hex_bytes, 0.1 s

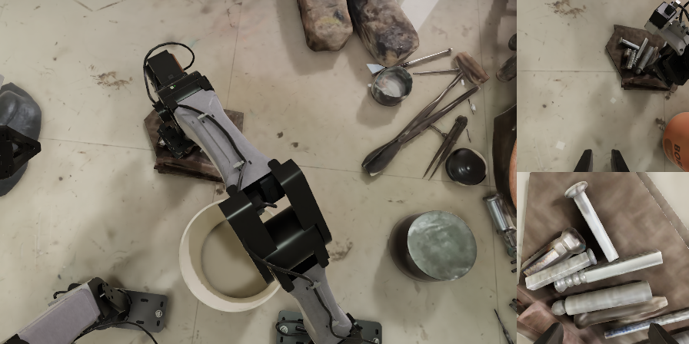R -143 703 269, -17 98 12, 79 7 60, 67. L -343 488 171, 23 89 40, 97 -20 -12, 16. Camera 749, 0 97 26, 100 0 0

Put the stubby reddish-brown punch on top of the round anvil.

8307DC80E834831720454800800800800800800D83
